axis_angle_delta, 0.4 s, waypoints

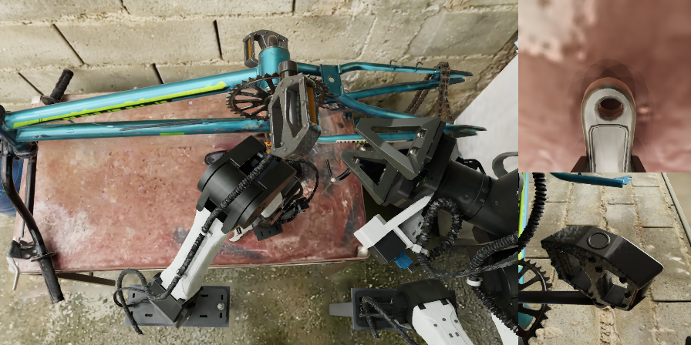R 182 -56 637, 44 90 1, -3 0 100, 93. L 213 58 21, 5 0 -100, -94 -35 -5, 22. Camera -4 51 1090, 31 2 -95, 2 -100 -1

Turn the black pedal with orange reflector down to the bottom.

right position: 0.1 0.0 -0.1; rotation: -0.17 0.86 -0.48 0.2; gripper: 9.4
left position: -1.5 0.5 -0.5; rotation: 0.19 0.98 -0.06 3.1; gripper: 0.0
